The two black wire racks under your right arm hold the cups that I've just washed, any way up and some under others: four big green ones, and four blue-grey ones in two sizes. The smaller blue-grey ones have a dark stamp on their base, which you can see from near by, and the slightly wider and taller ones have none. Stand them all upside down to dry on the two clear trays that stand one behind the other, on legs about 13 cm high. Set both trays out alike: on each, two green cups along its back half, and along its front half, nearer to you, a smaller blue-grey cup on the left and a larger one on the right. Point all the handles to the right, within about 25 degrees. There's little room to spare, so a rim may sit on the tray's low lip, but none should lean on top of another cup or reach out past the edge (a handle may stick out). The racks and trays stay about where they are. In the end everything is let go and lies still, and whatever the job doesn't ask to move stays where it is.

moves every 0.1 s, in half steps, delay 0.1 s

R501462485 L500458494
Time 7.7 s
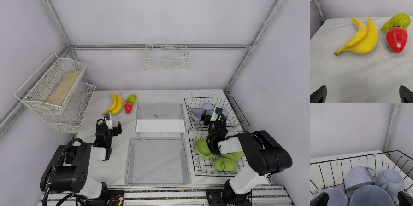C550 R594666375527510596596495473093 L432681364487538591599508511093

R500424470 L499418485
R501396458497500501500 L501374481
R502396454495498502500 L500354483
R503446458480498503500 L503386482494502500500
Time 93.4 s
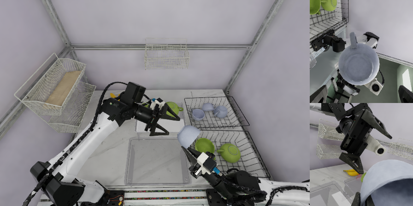C550 R528619301431483570572474565007 L520610315592529474533406510091

R506480500501500509494 L542508484500494504500
R504480500501500509494 L543508494500492504500
R504480500501500509494 L533504510503488503500
R504480500501500509494 L529508515503488503500
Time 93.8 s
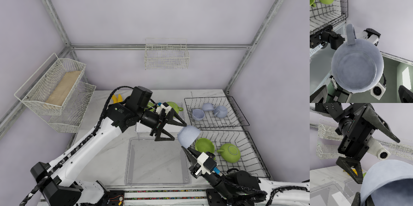C550 R528619301431482570572474565007 L525611309591530471534407511091

R504480500501500509494 L524510515503488503500
R504480500501500509494 L524508515504490501500
R504482500502500507494 L520508516504490501500
R504484500502500507494 L520508516504492501500
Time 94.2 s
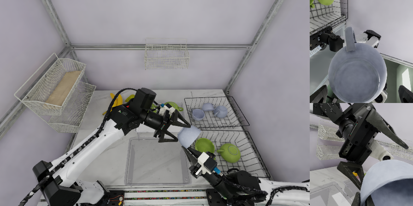C550 R528618301431482570572475565007 L529612309591530472534407512091

R504488500 L520508514504492501500
R503490499 L523510513503492503500
R502492501 L520512516503492503500
R502494501 L515512518503492503500
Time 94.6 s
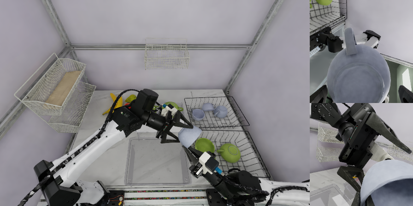C550 R528617301431480570573476564007 L530612308591530472534406511091

R502496501 L509512521503492503500
L509512521501492503500
L510512519501492503500
R501496498 L510512519501492503500
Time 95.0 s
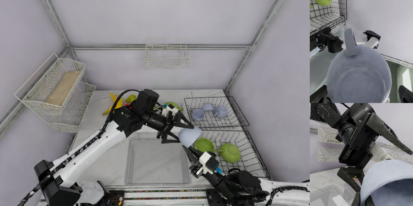C550 R528617301432480570573477564007 L531612308591530473534406511091

R501496498 L508510518503492503500
L508508518503492503500
L506508517503494503500
L506508517503494503500
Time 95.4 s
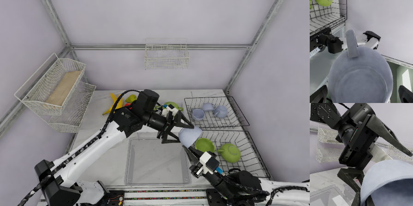C550 R528617301432479570573477564007 L531612308592530473534406511091

L506508517503494503500
L506508517503494503500
L506508517503494503500
L506508517503494503500
L507508515501494503500
L506506513
L505502510
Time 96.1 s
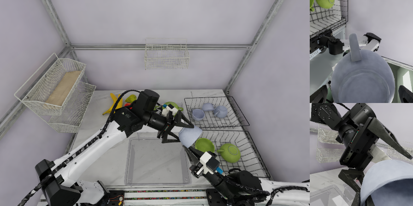C550 R528617300432479570573477564007 L531613309592531475534407511091

L504500508
L504500506
L504498506
L504500506
L504498506
L504498506
L504498506
L504498506
L504498506
L502498505
L501496503
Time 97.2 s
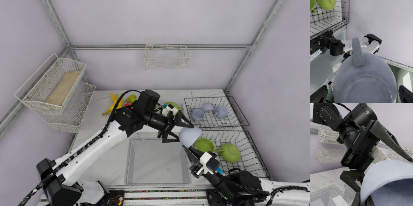C550 R528617300431479570573477565007 L532614310592532475535407512091

L502494501
L502494501
L502492501
L502490501502500501500
